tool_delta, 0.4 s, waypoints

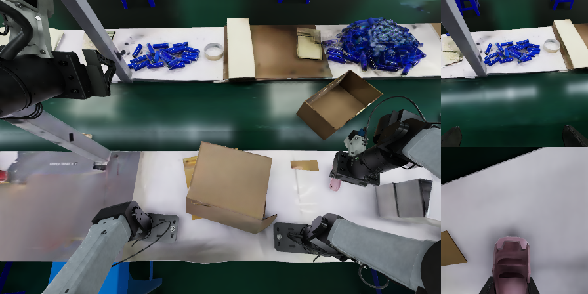R 338 531 121, -1 100 -2, 94 0 -33, 28. L -253 246 265, 5 56 83, 100 2 -7, 92. Camera 557, -2 93 38, 100 2 0

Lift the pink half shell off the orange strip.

R497502507500499504518 L500500500
